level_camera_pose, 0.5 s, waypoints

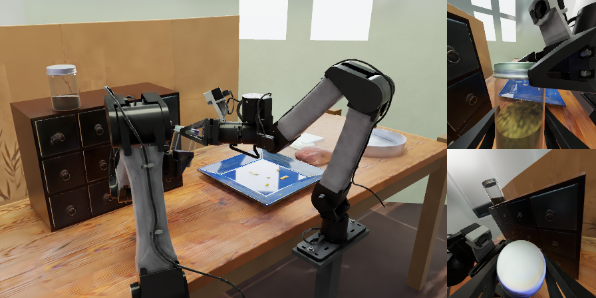R -92 335 970, -99 1 14, 14 34 93, 65. L -111 388 950, 64 1 77, 77 -2 -64, 63. Camera 559, 0 37 93, 100 0 0
R477584492401501514514534593065 L472597487564501577577498436063

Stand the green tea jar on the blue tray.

R478581493401500515514533593084 L472597488562501578578498438022
